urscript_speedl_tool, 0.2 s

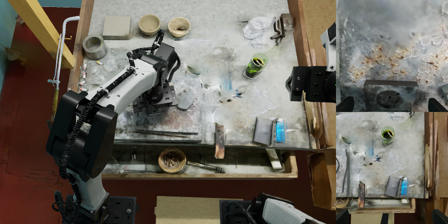R 312 488 247, 1 88 47, 100 0 -3, 94. L -45 747 300, 0 100 -1, 98 0 18, 85. Camera 804, 0 94 35, 100 0 0

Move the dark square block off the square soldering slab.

speedl(in_tool([0.000, 0.000, 0.000, 0.00, 0.00, 0.00]), a=5) # right
rq_move(0) # right
speedl(in_tool([-0.002, -0.001, 0.020, 0.01, -0.01, 0.00]), a=5) # left
rq_move(39) # left
